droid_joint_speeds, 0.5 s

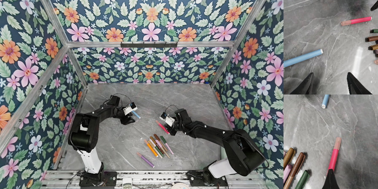R joints 27 87 39 -4 -16 -23, 299 -99 66, 39 51 -76, 82 -57 5, 0. L joints -10 104 61 -24 41 47, 357 130 74, 16 -69 -71, -92 -36 14, 55. Camera -113 57 903, 64 1 -77, 0 -100 -1

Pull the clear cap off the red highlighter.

[0.05, 0.02, -0.23, 0.39, 0.17, 0.38, 0.59, 0.00, 0.00, 0.00, 0.00, 0.00, 0.00, 0.39]
